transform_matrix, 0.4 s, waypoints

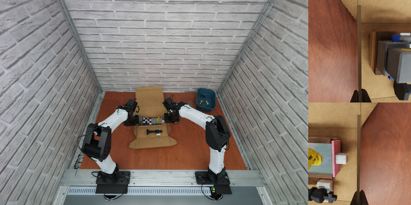R 358 -55 88, 22 11 -97, 8 -99 -9, 2. L 336 203 86, 22 -8 -97, 8 -99 10, 3. Camera -124 64 901, 63 -1 -78, 0 -100 1
right matrix: 0.972 0.083 0.219 0.358 0.060 -0.992 0.110 -0.055 0.226 -0.093 -0.970 0.088; gripper: 0.002
left matrix: 0.972 0.084 0.220 0.336 0.103 -0.992 -0.077 0.203 0.212 0.098 -0.972 0.086; gripper: 0.003

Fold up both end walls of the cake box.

right matrix: 0.965 0.076 0.253 0.362 0.081 -0.997 -0.011 -0.043 0.251 0.031 -0.968 0.095; gripper: 0.000
left matrix: 0.964 0.082 0.251 0.343 0.071 -0.996 0.052 0.196 0.254 -0.033 -0.967 0.097; gripper: 0.000
